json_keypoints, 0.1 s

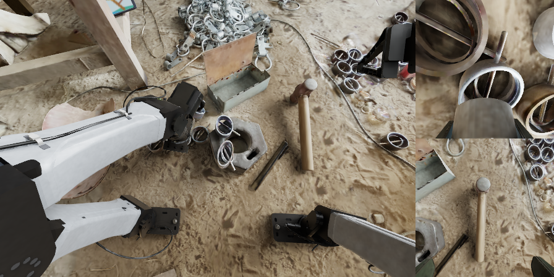R 280 -272 307, 49 1 -87, 2 -100 1, 92. L 249 149 29, 23 11 -97, 97 -12 22, 53. Camera 38 26 542, 38 6 -92, 5 -100 -4
{"right": {"points": [221.7, -272.4, 411.9, 278.6, -215.5, 306.7, 281.3, -327.6, 307.3]}, "left": {"points": [221.0, 135.0, 144.8, 284.3, 144.3, 36.9, 213.5, 152.8, 20.9]}}

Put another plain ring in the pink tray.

{"right": {"points": [221.7, -272.3, 412.1, 278.7, -215.4, 307.0, 281.4, -327.5, 307.5]}, "left": {"points": [221.8, 132.6, 159.2, 264.5, 143.3, 46.4, 233.6, 146.9, 39.6]}}
